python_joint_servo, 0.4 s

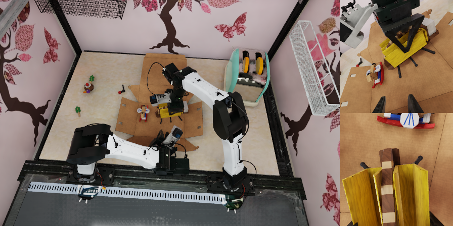R joints 37 117 99 -64 -12 -66, 315 -23 94, -3 24 -97, 97 23 3, 63. L joints -87 106 64 -47 -70 -55, 170 -3 120, 94 3 -33, -16 -83 -53, 27. Camera -184 -35 915, 50 1 -87, 6 -100 2
right.servo_j([0.640, 2.048, 1.727, -1.123, -0.214, -1.145])
right.gripper.move(0.063)
left.servo_j([-1.510, 1.850, 1.110, -0.817, -1.226, -0.958])
left.gripper.move(0.027)

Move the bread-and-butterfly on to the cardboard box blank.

right.servo_j([0.646, 2.058, 1.712, -1.114, -0.260, -1.148])
right.gripper.move(0.052)
left.gripper.move(0.026)
